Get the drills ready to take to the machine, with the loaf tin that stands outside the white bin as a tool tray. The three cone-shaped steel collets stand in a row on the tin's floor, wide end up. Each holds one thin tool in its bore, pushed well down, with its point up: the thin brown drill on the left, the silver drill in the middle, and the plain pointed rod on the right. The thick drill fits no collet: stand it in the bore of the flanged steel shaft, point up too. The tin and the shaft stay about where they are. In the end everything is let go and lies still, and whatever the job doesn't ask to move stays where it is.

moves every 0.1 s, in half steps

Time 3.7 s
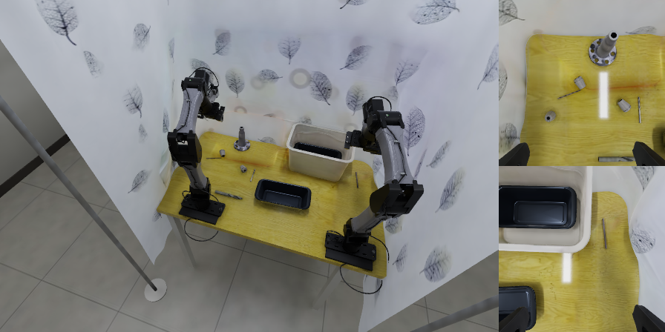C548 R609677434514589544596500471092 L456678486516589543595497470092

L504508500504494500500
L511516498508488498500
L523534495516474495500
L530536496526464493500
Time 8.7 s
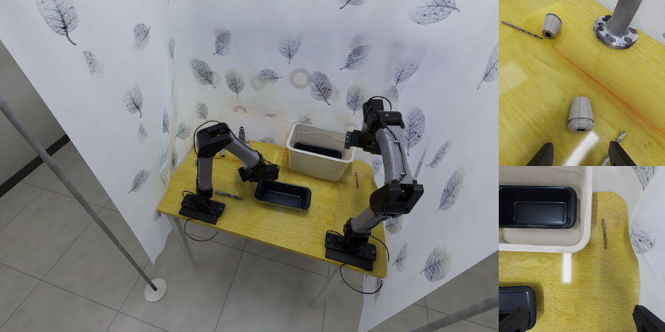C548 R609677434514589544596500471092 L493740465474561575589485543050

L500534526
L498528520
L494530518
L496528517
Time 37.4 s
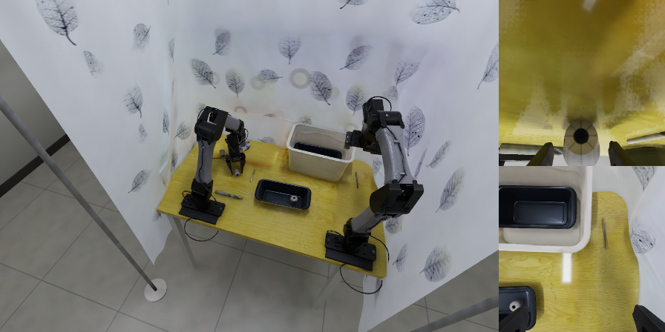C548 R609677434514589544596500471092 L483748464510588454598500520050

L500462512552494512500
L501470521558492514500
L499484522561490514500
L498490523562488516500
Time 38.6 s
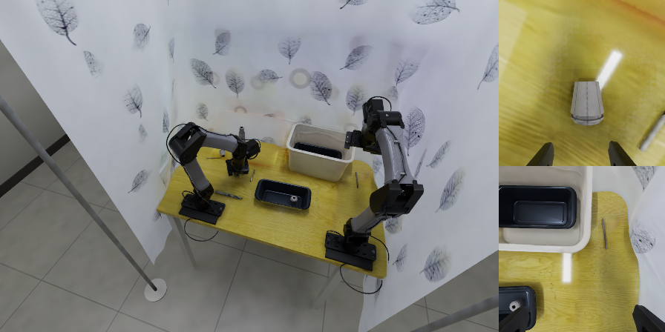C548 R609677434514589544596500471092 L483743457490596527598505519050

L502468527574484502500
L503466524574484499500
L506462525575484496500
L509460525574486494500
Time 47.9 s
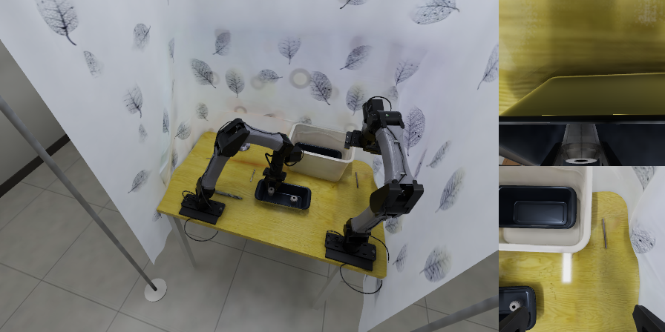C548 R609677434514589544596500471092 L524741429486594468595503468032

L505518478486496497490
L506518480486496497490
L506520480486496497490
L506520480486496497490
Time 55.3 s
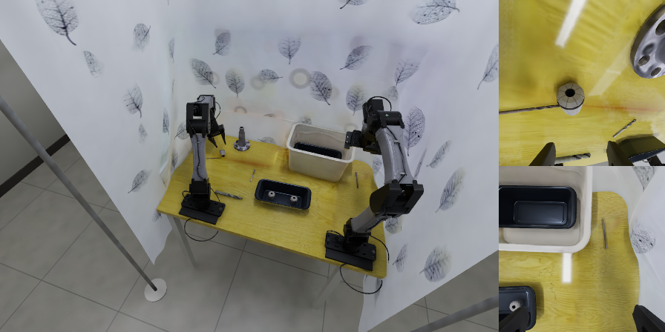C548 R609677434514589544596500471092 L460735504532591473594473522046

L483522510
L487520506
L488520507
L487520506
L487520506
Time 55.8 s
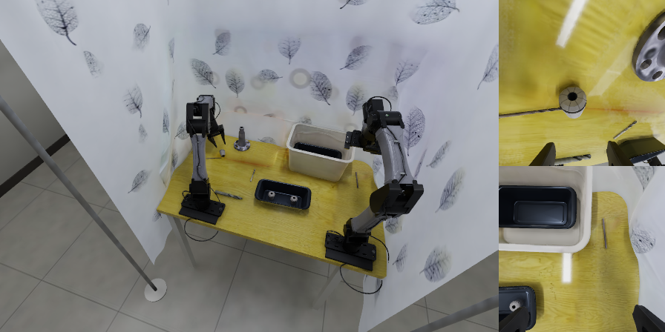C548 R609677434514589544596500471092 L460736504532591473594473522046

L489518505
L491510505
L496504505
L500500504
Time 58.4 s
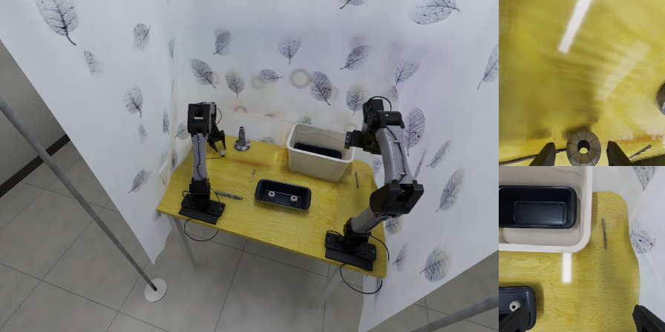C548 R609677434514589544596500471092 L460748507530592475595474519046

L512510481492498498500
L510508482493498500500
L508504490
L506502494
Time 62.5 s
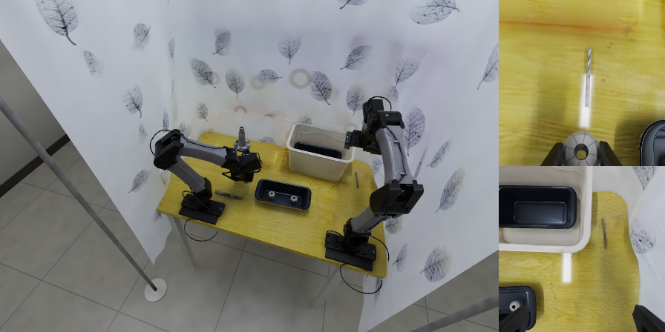C548 R609677434514589544596500471092 L496735447521582553597491476032

L509452499572492476490
L509456511570496476490
L497474530567492475490
L495486538565492469490
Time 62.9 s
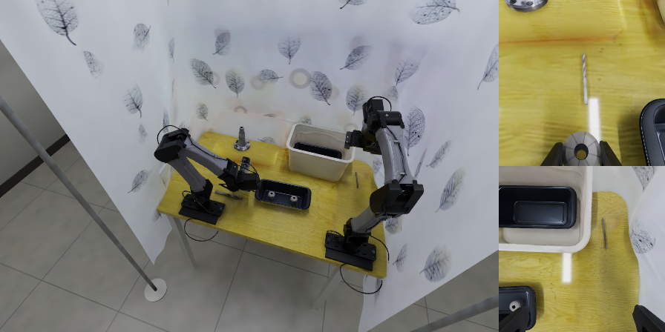C548 R609677434514589544596500471092 L494737444524567570595499469032

L496494535554494474490
L502490529540494478490
L512480523531494478490
L513478518527496479490
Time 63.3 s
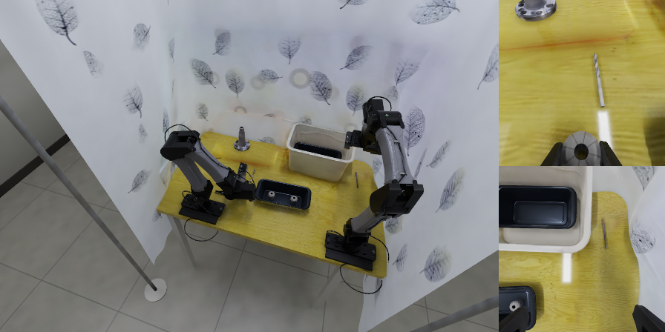C548 R609677434514589544596500471092 L491743446523559578594505468032

L510476517523496481490
L512476516522496479490
L514478515520496478490
L514482515518496480490
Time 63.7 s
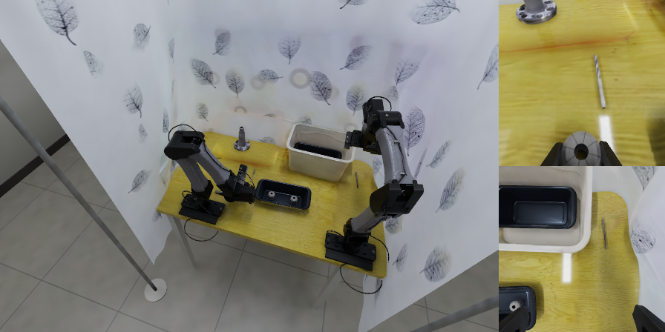C548 R609677434514589544596500471092 L491744446524555580594506467032

L512484512513496480490
L511490510512496481490
L510496508510498482490
L507498507509498485490
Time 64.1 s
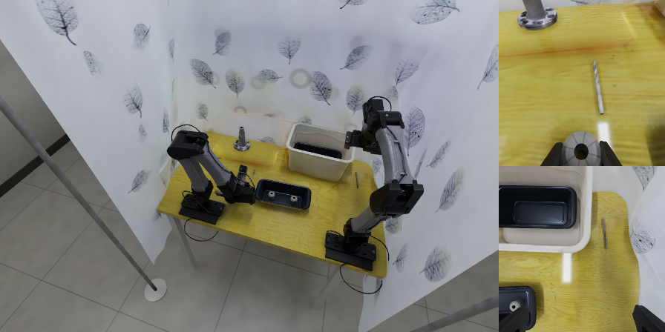C548 R609677434514589544596500471092 L492745447525551582595504468032

L505496504506498487490
L504496502503498489490
L503496501501498490490
L503496501501498490490
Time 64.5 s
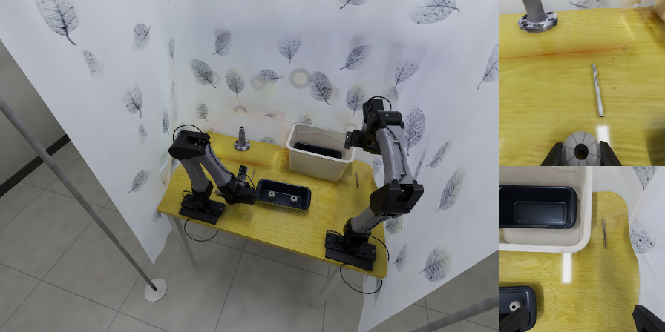C548 R609677434514589544596500471092 L492745448526549583595504469032

L503496501501498490490
L503496501499500491490
L503496501500500493490
L503496501
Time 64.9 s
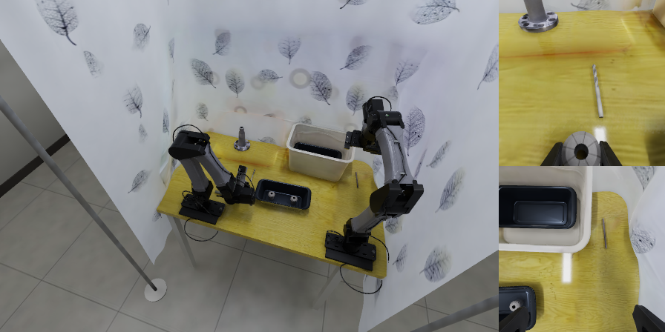C548 R609677434514589544596500471092 L492745448527548583595501469032

L503496501
hold
hold
hold
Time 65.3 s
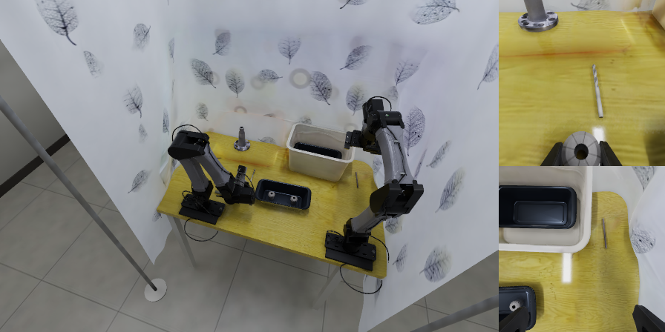C548 R609677434514589544596500471092 L492745448527548583595500469032

hold
hold
hold
L502498499501500502519
L502498499501500502519
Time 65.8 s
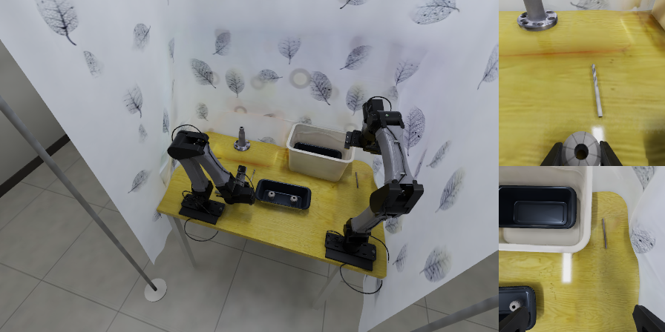C548 R609677434514589544596500471092 L492745447527549583595499469041

L503496501502500499517
L501494502
L502494503
L502494503
L502494503
L501494502
L501494502
L502494503
L501494502
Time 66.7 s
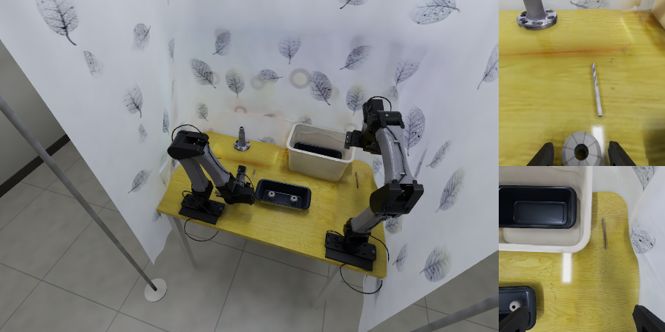C548 R609677434514589544596500471092 L492745447527549583595499469049

L501496502
hold
hold
hold
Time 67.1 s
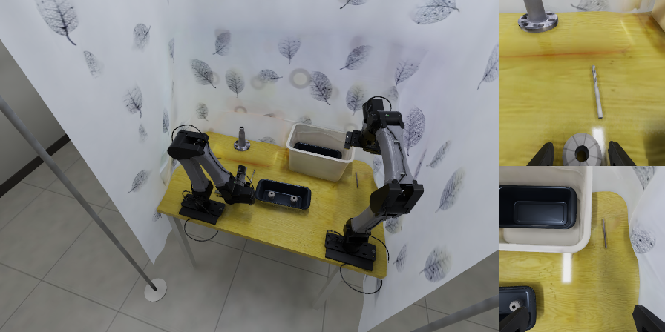C548 R609677434514589544596500471092 L492744448527548583595500469049

hold
L501498497
L500496496
L496494493498500504500
L492490491495500508500
L489490490492500510500
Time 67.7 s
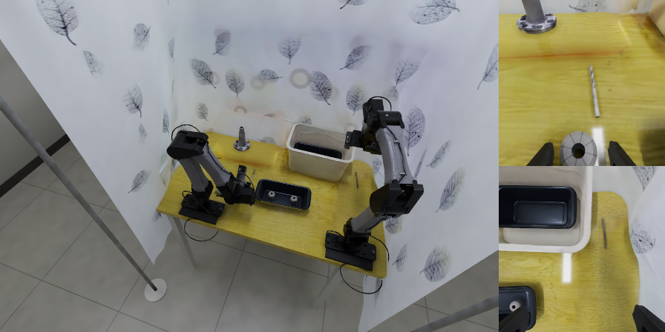C548 R609677434514589544596500471092 L493743447528548583595500468049

L484492489488502512500
L481498488483502518500
L480500487479504520500
L483502484473508524500
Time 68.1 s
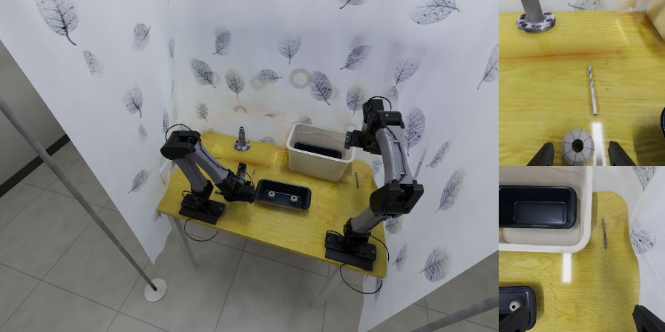C548 R609677434514589544596500471092 L493740445528553580594500467049

L484504482469512526500
L486506485464512529500
L488508484459514532500
L489510486453518534500
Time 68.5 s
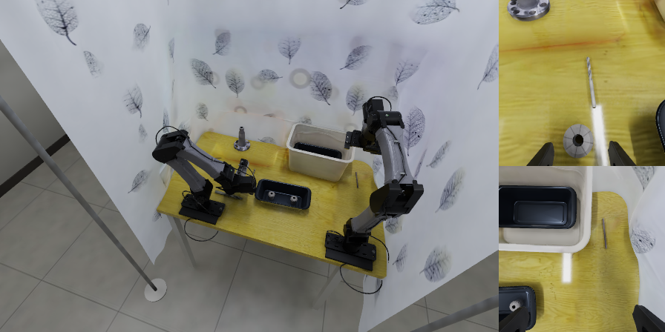C548 R609677434514589544596500471092 L492738445526566571594501465049

L490510483447520533500
L490506480444522532500
L494504475442524528500
L496500474440524528500
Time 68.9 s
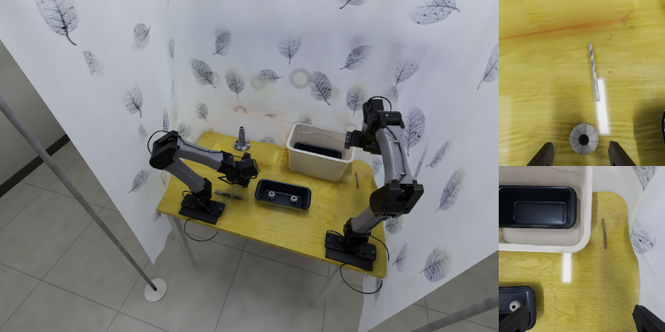C548 R609677434514589544596500471092 L492737447519582554592504462049

L495500473439524526500
L494500471437524527500
L492500468437524527500
L493498466436522525500
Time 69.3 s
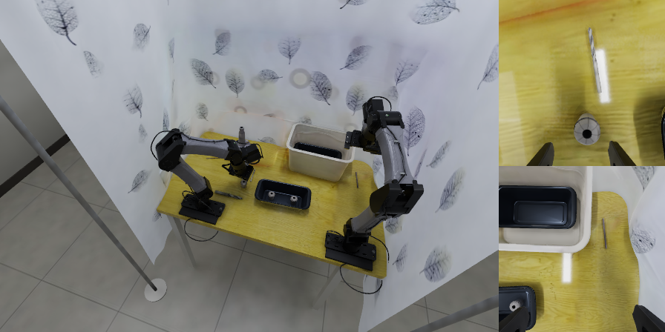C548 R609677434514589544596500471092 L491734448510594532590505457049

L496496467436522523500
L497500469445516517500
L499502472453512512500
L499504475460508508500
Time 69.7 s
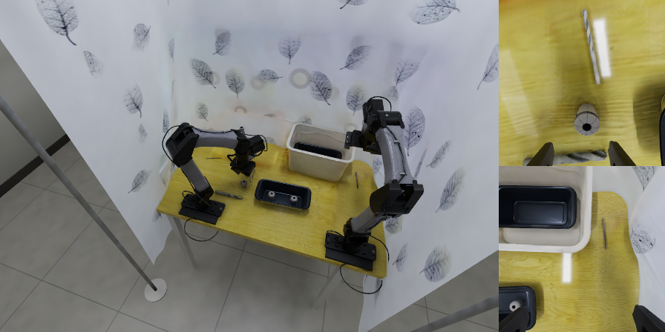C548 R609677434514589544596500471092 L492734448502599513588504452049

L501502478465506508500
L501500478472504503500
L500500474477504500500
L498500473481504500500
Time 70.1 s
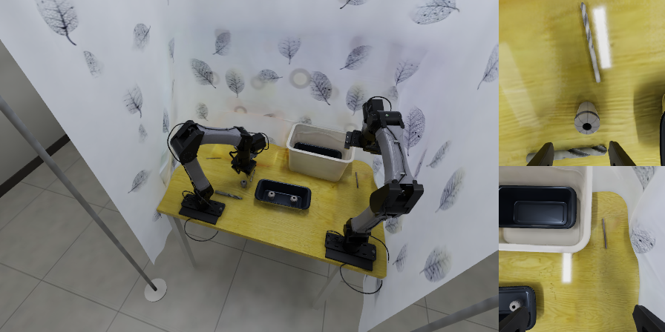C548 R609677434514589544596500471092 L492734449499600507587504451049

L499500475483502499500
L500500477483502499500
L500500477483502499500
L500500481486500499500
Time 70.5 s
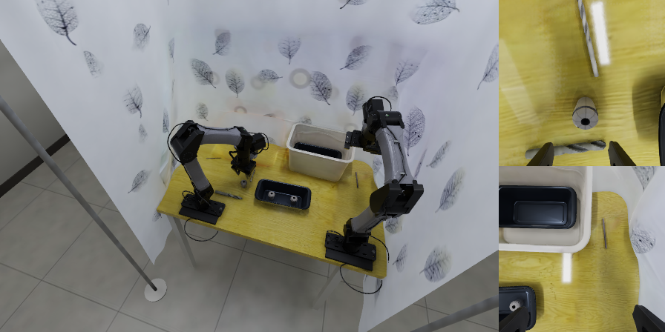C548 R609677434514589544596500471092 L492734447499600504587502450049

L502502487490500499500
L502502492494500499500
L500502496
hold
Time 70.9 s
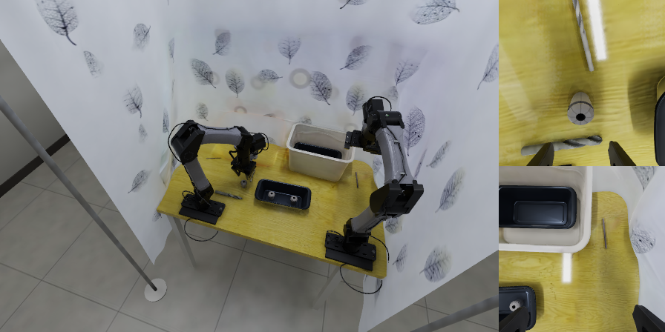C548 R609677434514589544596500471092 L492734446500600500587500450049

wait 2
L502514503
L506528506503500498500
L506542506
L506548506
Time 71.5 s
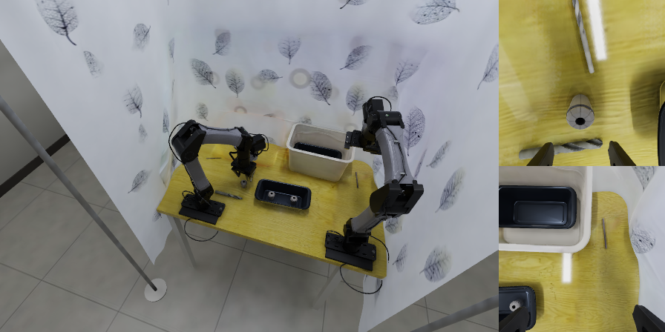C548 R609677434514589544596500471092 L492736446500600499587500450049

L507546507
L510532508
L507530507
L503528505503500498500
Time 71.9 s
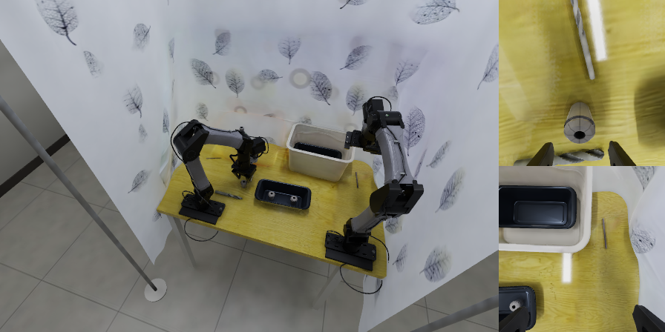C548 R609677434514589544596500471092 L492740446500600500587500450049

L499532503
L499532503
L499532503
L502528503502500499500
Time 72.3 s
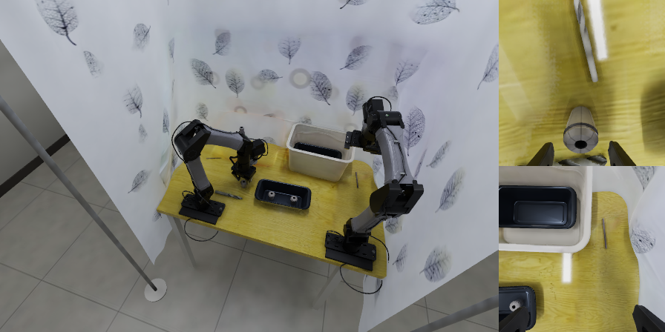C548 R609677434514589544596500471092 L492743446499600499587500450049

L502522503
L502518503
L501516502
L499516503
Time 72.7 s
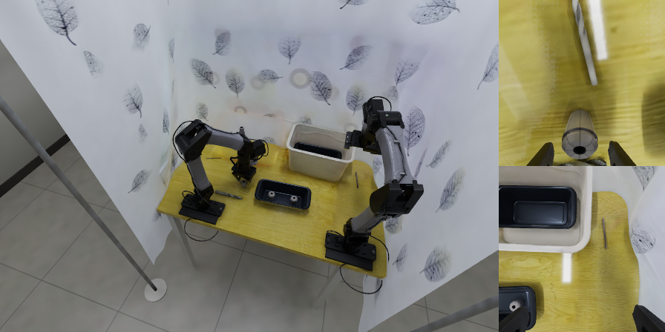C548 R609677434514589544596500471092 L492744446499600499587500450049

L499516503
L499512503
L501506502
hold
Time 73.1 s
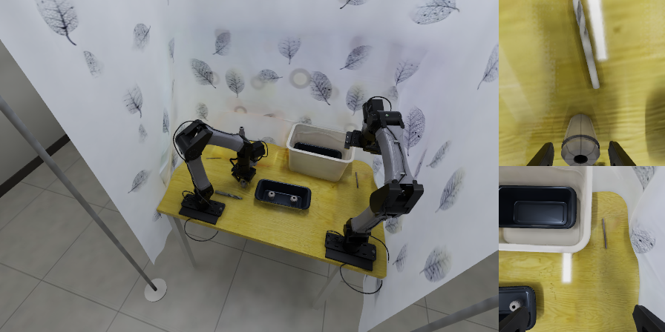C548 R609677434514589544596500471092 L492745446500600500587500450049

hold
hold
hold
L499500498500500500460
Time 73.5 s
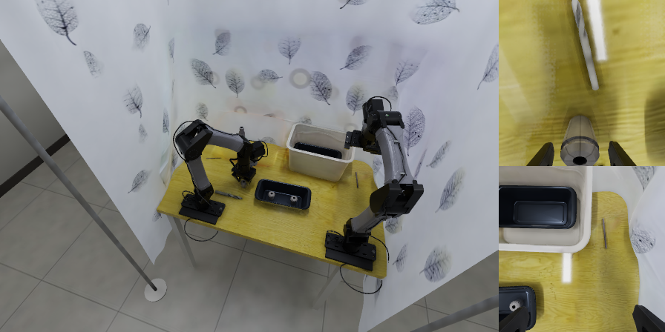C548 R609677434514589544596500471092 L492745446500600500587500450041

L499500498500500500460
L500498500500500500469
L500498500500500500469
L500500500500500500469
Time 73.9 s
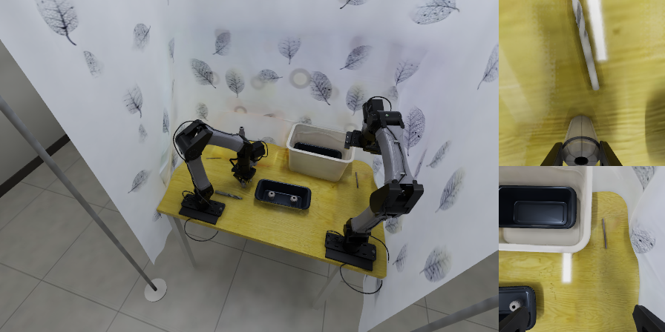C548 R609677434514589544596500471092 L492746446500600500587500450032

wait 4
L499490498
L498482497498500501490
L500454488498506504490
L503426482495514508490
L521394473498524508490
L537376465499534506490
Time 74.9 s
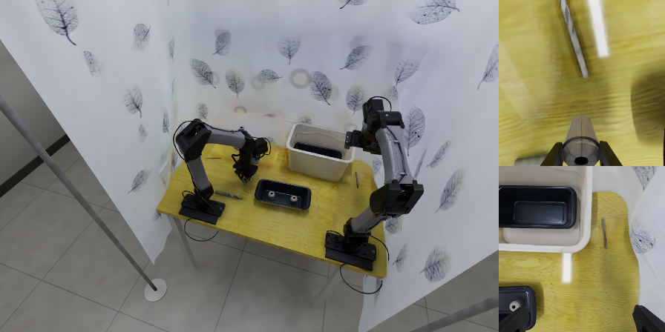C548 R609677434514589544596500471092 L495737444498600499583501444033

L557386460501536502490
L568404462500534500490
L570442464499532503490
L572470468499530503490
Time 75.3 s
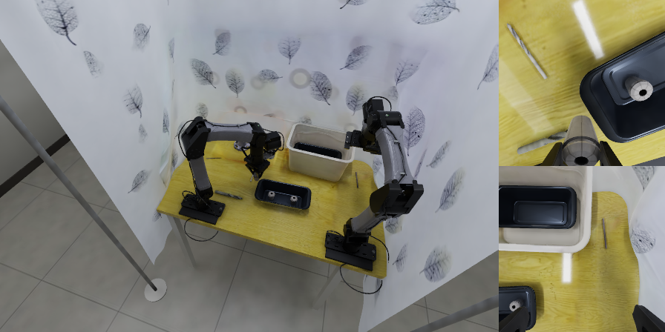C548 R609677434514589544596500471092 L509724439502600501571499430033

L567486468499526503490
L571490466500528500490
L577494464500530500490
L575496465500528500490
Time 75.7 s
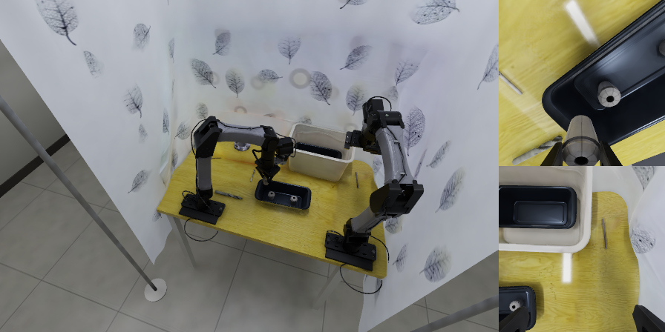C548 R609677434514589544596500471092 L520726434500600500560500420033

L580500470501528497490
L584502472501528494490
L583500475500526493490
L584512472501526490490
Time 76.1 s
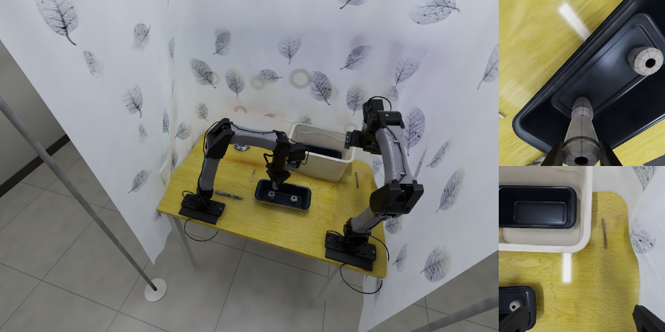C548 R609677434514589544596500471092 L530729430499600500549500413033

L583524470502526487490
L574528471502522487490
L552532477502516492490
L532530487500510493490
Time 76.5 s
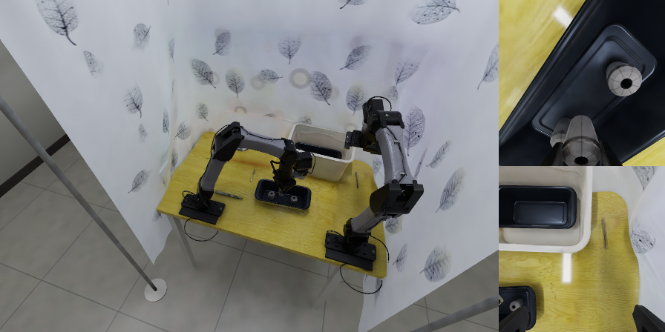C548 R609677434514589544596500471092 L537735426500600500540500409033

L519528493500506496490
L507532493500506500490
L502534492
L502530492
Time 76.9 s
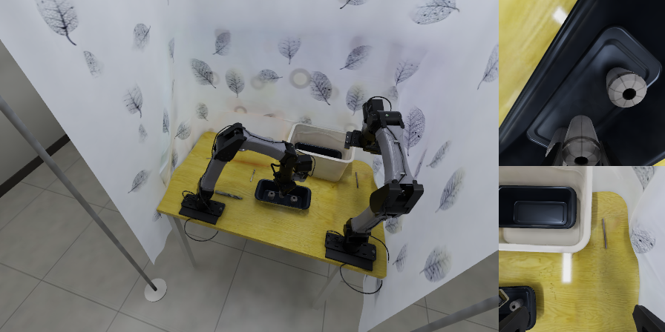C548 R609677434514589544596500471092 L537739426500600500539500408033

L506526491
L509524492
L512520493
L510520494
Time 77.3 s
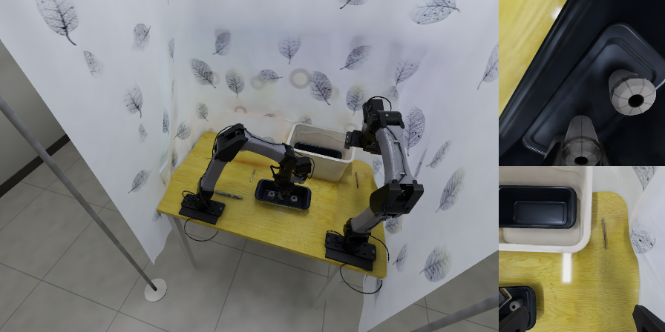C548 R609677434514589544596500471092 L537742426500600500539500408033

L510520494
L507520493
L506516494
L506510494
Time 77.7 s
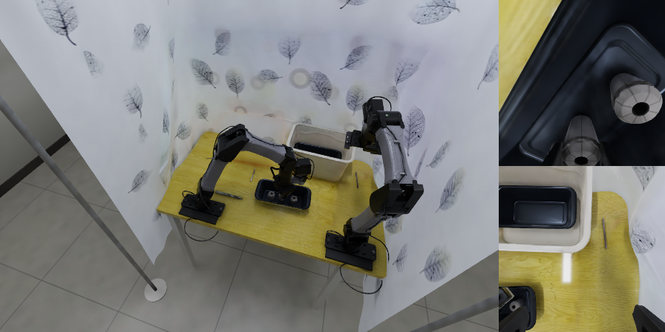C548 R609677434514589544596500471092 L537744426500600500539500408033

L507506493
L506506494
L505506492
L506506494
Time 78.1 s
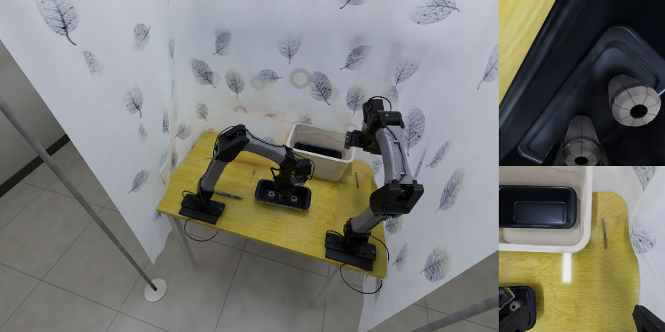C548 R609677434514589544596500471092 L537744425500600500538500408033

L504504495
hold
hold
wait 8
L503498501500500500519
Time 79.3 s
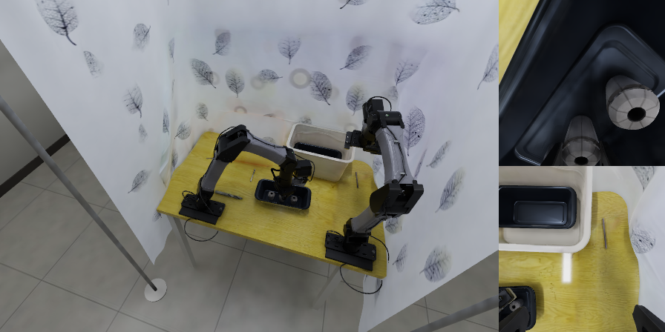C548 R609677434514589544596500471092 L537745425500600500538500407033

L503498501500500500519
L503498501500500500517
hold
hold
hold
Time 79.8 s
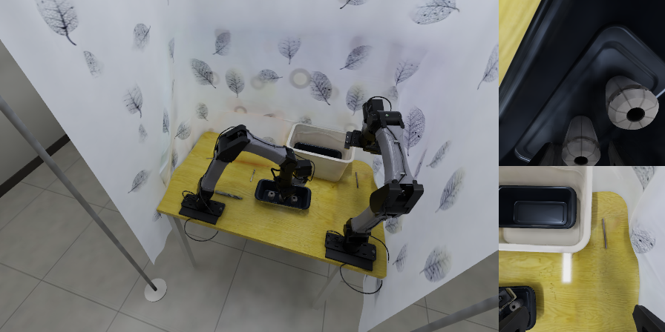C548 R609677434514589544596500471092 L538745425500600500538500407050

hold
hold
hold
L496502500
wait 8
L496490500
L494480499
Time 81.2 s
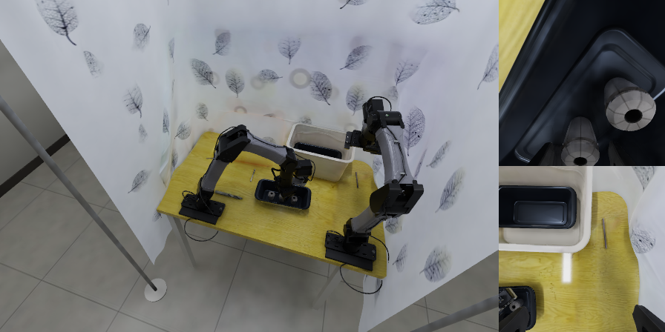C548 R609677434514589544596500471092 L538745425500600500537500407050

L485452498499512503500
L477426498499522503500
L451420497502530499500
L428422497501534494500
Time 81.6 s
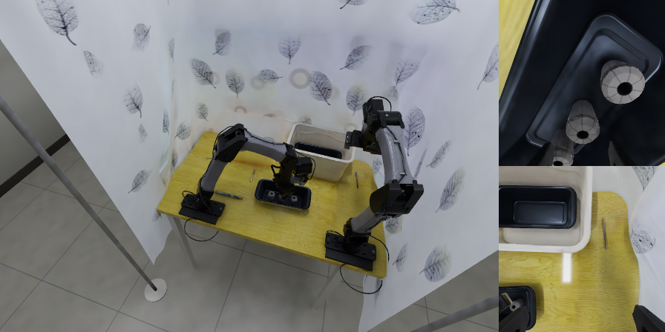C548 R609677434514589544596500471092 L535739424499600500528500404050

L429436499500528493500
L416462498502526499495
L411486496501524502495
L402496497500524504500
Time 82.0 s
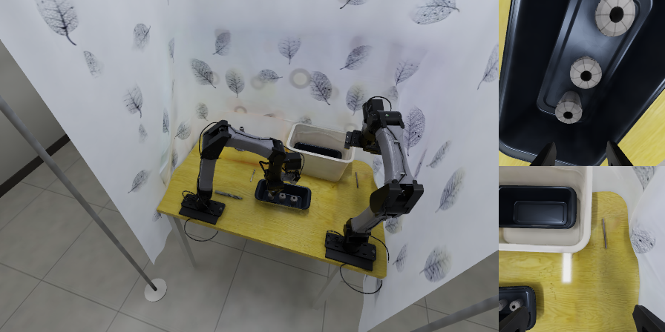C548 R609677434514589544596500471092 L523733423499600500515500401046

L404490500500526500500
L408488500501528497500
L409492502501528497500
L408496507501534497493
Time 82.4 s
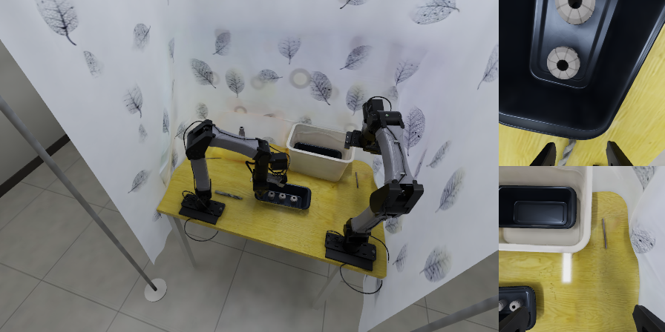C548 R609677434514589544596500471092 L509733423498600500501500400044

L410500511501540497493
L432502511501532497500
L442510512501536494500
L449518513502538496500
